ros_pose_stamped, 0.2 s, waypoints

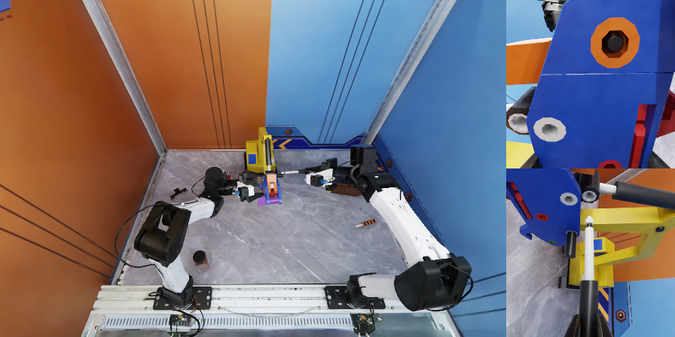R 348 -146 299, 50 75 -43, 61 5 79, 13. L 333 16 239, 8 -100 3, -68 -7 -73, 71. Camera -128 55 874, 65 0 -76, 0 -100 0
right_pose: {position: {x: 0.3476, y: -0.1462, z: 0.2986}, orientation: {x: 0.435, y: 0.725, z: 0.534, w: 0.022}}
right_gripper: {position: 0.0135}
left_pose: {position: {x: 0.3327, y: 0.0164, z: 0.2395}, orientation: {x: 0.284, y: -0.637, z: 0.675, w: 0.238}}
left_gripper: {position: 0.0707}

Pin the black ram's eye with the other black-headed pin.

right_gripper: {position: 0.0000}
left_pose: {position: {x: 0.3337, y: 0.0168, z: 0.2459}, orientation: {x: 0.341, y: -0.612, z: 0.647, w: 0.300}}
left_gripper: {position: 0.0293}
